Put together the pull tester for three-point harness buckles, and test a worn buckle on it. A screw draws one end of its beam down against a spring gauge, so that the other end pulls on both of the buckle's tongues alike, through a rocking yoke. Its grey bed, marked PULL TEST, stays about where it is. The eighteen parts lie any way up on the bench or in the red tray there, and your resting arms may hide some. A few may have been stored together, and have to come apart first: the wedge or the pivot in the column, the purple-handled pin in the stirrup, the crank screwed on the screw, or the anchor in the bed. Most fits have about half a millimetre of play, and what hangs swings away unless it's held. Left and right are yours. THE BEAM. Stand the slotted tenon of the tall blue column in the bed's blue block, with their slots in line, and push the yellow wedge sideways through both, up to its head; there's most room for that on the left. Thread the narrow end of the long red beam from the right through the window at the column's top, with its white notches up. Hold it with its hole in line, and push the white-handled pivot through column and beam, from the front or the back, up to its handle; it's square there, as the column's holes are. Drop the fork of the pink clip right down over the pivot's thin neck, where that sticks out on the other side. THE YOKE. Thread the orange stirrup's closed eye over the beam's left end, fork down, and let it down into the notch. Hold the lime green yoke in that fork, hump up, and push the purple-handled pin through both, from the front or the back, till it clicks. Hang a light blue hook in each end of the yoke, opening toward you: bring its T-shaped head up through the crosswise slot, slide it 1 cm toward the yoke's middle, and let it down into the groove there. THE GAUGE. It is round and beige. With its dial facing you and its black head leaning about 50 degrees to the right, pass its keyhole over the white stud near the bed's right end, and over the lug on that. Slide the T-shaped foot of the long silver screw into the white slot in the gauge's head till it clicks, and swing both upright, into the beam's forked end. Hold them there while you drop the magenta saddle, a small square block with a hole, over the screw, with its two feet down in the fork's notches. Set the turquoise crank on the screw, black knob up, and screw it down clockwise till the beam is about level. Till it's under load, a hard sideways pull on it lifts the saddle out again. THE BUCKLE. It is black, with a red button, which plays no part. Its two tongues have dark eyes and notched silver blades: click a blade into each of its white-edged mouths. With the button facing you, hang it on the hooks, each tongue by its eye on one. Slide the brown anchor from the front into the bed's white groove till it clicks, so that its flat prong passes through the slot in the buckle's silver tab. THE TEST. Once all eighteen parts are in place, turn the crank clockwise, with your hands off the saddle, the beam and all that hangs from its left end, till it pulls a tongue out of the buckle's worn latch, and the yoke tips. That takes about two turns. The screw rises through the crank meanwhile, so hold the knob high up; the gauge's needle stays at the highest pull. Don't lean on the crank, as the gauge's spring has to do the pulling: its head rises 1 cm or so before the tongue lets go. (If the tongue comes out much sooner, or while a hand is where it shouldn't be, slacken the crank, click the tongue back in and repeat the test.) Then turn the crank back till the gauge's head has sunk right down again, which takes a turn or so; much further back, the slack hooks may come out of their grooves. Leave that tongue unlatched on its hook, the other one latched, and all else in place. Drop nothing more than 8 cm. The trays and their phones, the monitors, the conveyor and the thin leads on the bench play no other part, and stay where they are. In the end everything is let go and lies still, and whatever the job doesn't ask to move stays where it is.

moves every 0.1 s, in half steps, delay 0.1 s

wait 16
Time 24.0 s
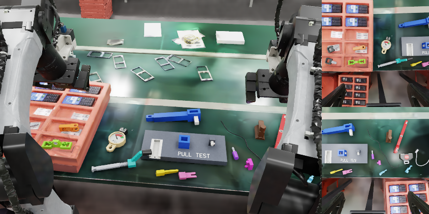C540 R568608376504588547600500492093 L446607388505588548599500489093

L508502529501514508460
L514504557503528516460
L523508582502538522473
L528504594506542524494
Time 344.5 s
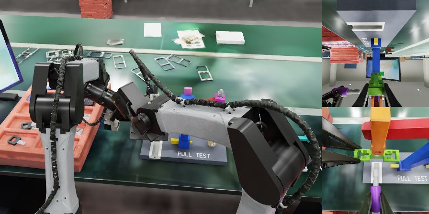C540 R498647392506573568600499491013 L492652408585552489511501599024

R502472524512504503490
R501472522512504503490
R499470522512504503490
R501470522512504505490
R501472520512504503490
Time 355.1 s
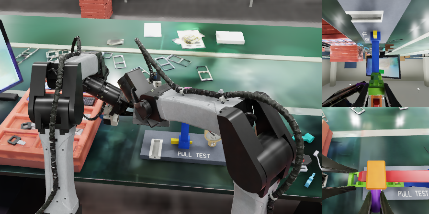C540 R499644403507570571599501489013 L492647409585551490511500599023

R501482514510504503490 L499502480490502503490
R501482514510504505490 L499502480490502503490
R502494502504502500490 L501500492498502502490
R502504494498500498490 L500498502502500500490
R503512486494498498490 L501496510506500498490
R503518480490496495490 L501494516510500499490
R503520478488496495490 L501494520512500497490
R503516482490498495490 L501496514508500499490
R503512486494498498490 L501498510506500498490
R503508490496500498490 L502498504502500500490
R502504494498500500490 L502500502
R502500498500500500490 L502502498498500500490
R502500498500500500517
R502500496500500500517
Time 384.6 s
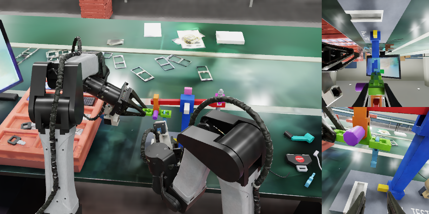C540 R510662391503524597597477503034 L492646409585551490512500599024

R570562447455490459500
R559556458462494465500
R565560458460498467500
R573564457456500467500
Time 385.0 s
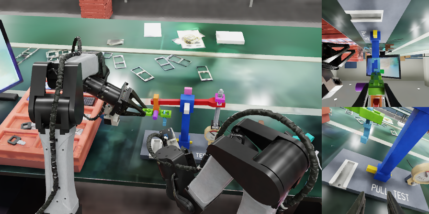C540 R518667386505539592593465510034 L492646409585551490512500599024

R573556461460502471500
R579550457458506475500
R581552453453508477500
R573546457459508481500
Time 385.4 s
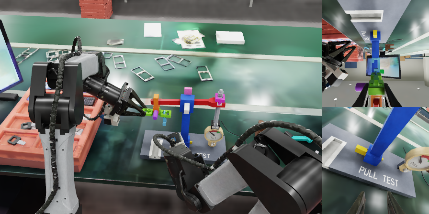C540 R528671382512551585590459512034 L492646409585551490512500599024

R577540455457514483500
R581536455455516485500
R567524464465514490500
R567512464464518494500
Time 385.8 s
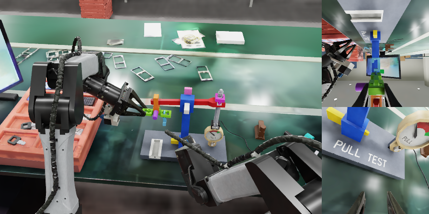C540 R540675378523564573589456510034 L492646409585551490512500599024

R571510459460522495500
R583500454456528497500
R588494448456534501500
R580492439454534505500
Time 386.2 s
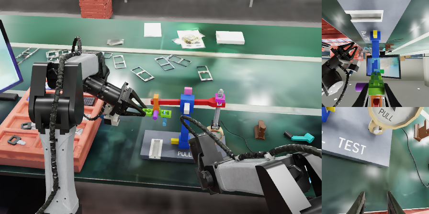C540 R551674375533574559590456505034 L492646409585551490512500599024

R576490437453536509500
R571484435455536513500
R567480434457538515500
R561478434457538519500
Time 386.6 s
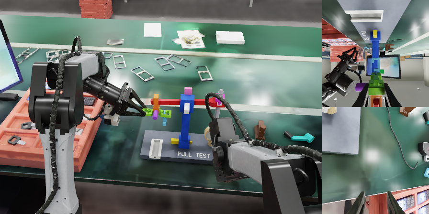C540 R565669370539585536592462491034 L492646409585551490512500599024

R556478436458538521500
R552474439460538523500
R548472443464538526500
R547472451468538530500
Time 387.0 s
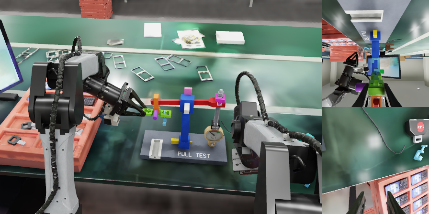C540 R574665367537591518592468478034 L492646409585551490512500599024

R547474459470540532500
R552478469476540534500
R552482477479538537500
R555492486485536537500
